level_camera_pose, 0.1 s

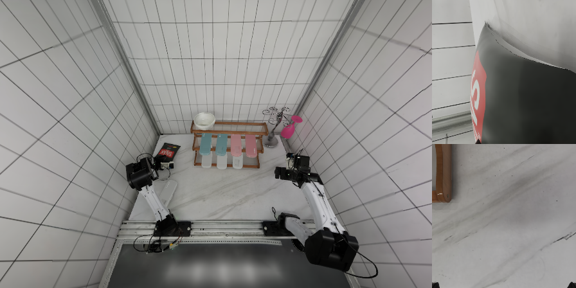R 406 726 394, 7 82 56, 99 0 -11, 91. L -402 862 599, 21 35 91, -8 94 -34, 28. Camera 889, 0 76 65, 100 0 0
R601682348507582556599500489091 L399715400521535591492594466028

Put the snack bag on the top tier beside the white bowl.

R601682348506582556599500489091 L399712400522530593494595470025
